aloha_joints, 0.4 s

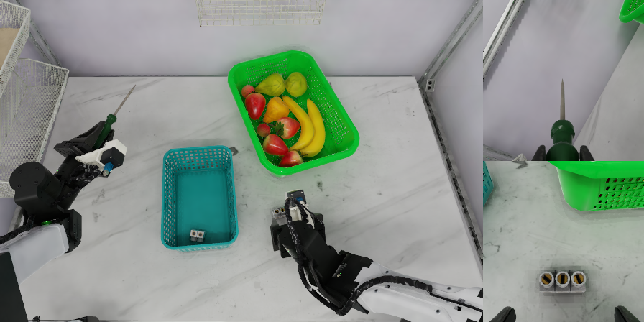R joints 51 82 26 11 28 25, 268 -99 59, 75 18 -63, 24 -97 2, 72. L joints 14 88 30 57 34 60, 414 309 211, 94 -35 -2, -20 -47 -86, 22. Camera 23 18 799, 48 0 -88, 0 -100 1
[0.251, 1.538, 0.520, 0.991, 0.599, 1.043, 0.24, 0.884, 1.437, 0.455, 0.185, 0.488, 0.429, 0.78]

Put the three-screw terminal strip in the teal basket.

[0.251, 1.538, 0.520, 0.991, 0.599, 1.043, 0.00, 0.854, 1.537, 0.460, 0.298, 0.459, 0.411, 0.78]
